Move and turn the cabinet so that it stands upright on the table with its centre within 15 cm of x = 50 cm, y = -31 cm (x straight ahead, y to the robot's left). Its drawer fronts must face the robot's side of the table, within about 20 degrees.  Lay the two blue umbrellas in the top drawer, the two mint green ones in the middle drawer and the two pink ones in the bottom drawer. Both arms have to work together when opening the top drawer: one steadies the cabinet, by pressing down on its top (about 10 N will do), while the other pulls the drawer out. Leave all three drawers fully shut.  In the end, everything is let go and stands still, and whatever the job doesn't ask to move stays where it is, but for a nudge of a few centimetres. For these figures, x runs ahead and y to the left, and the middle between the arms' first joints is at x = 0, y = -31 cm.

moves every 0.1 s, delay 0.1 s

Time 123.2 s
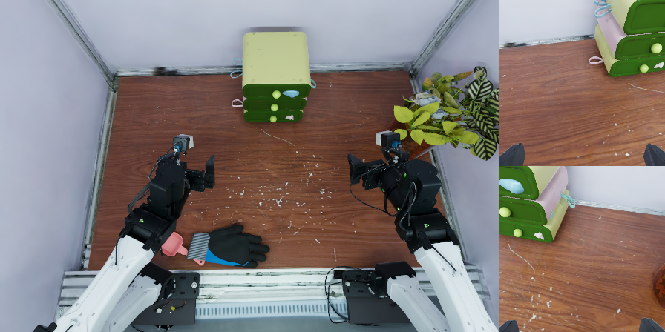C569 R571680329481548586598500522087 L458679327516548586598500482086

hold
hold
hold
hold
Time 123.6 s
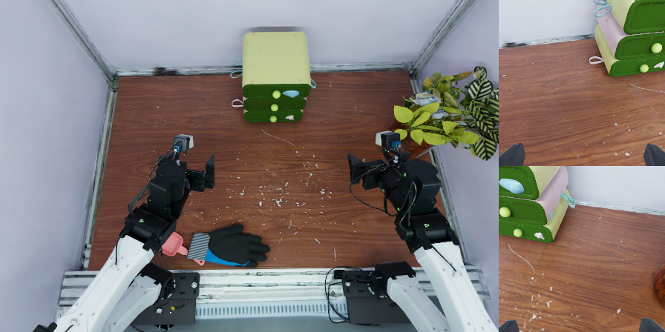C569 R571680329481548586598500522087 L458679327516548586598500482086

done
